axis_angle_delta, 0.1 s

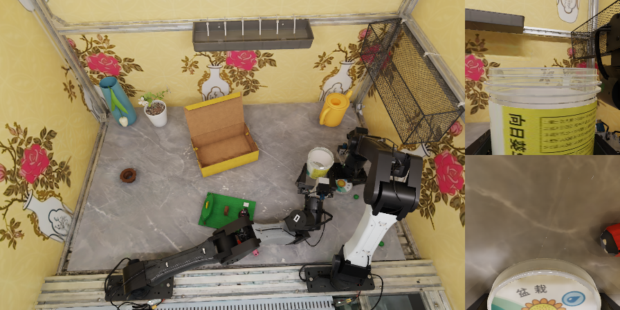R 329 -401 13, -2 0 -100, -7 -100 0, 81. L 315 -271 152, 90 -19 40, -20 -98 -2, 72. Camera -122 11 919, 55 0 -84, -3 -100 -2

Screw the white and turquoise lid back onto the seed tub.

right rotation: 0.08 -0.36 -0.93 0.1; gripper: 7.4
left gripper: 6.1
